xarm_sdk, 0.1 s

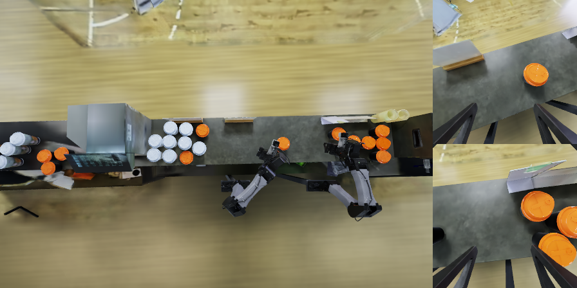R 287 -311 171, 48 -4 -87, -9 -100 0, 91. L 256 120 223, 60 -21 -77, -32 -95 1, 91. Camera 197 450 1398, 8 0 -100, 0 -100 0
right.set_servo_cartesian([286.8, -310.5, 170.9, -179.9, -29.1, -5.1])
right.set_gripper_position(842)
left.set_servo_cartesian([255.8, 120.4, 222.9, 179.1, -39.8, -18.2])
left.set_gripper_position(840)

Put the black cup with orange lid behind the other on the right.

right.set_servo_cartesian([277.3, -231.1, 170.7, -180.4, -29.1, 11.2])
right.set_gripper_position(850)
left.set_servo_cartesian([243.6, 155.5, 230.9, 180.5, -36.8, -19.5])
left.set_gripper_position(850)
